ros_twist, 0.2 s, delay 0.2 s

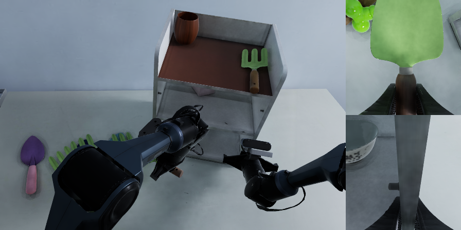R 364 -161 68, 87 -23 -43, -25 -97 1, 11. L 292 117 121, 20 19 -96, 78 -63 4, 20. Camera -111 182 728, 70 -12 -71, -9 -99 8

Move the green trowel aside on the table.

right_twist: {linear: {x: 0.000, y: 0.000, z: 0.000}, angular: {x: 0.00, y: 0.00, z: 0.00}}
right_gripper: {position: 0.000}
left_twist: {linear: {x: -0.018, y: -0.048, z: -0.128}, angular: {x: 0.05, y: -0.02, z: -0.40}}
left_gripper: {position: 0.000}
